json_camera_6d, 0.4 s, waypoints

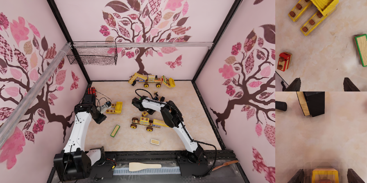R 139 145 992, 58 12 80, 59 61 -52, 59. L -261 175 796, 5 33 94, 70 66 -27, 59. Camera 887, 0 -63 -77
{"right": {"position": [0.139, 0.145, 0.992], "rotation": [0.558, -0.780, -0.285, 0.591, 0.614, -0.523], "gripper": 0.059}, "left": {"position": [-0.261, 0.175, 0.796], "rotation": [0.710, -0.675, 0.200, 0.702, 0.658, -0.273], "gripper": 0.059}}

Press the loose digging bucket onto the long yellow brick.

{"right": {"position": [0.103, 0.121, 0.945], "rotation": [0.596, -0.766, -0.241, 0.610, 0.627, -0.484], "gripper": 0.060}, "left": {"position": [-0.261, 0.176, 0.796], "rotation": [0.710, -0.675, 0.200, 0.702, 0.658, -0.273], "gripper": 0.059}}
